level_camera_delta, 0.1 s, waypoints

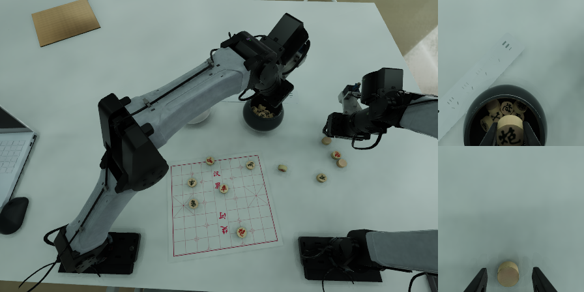R 357 516 273, 6 95 31, 99 -1 -16, 45. L 160 428 350, 44 82 36, 64 -1 -77, 25. Camera 561, -1 92 40, 100 1 0

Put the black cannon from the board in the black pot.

R499505491498499502501 L497514506500499502489
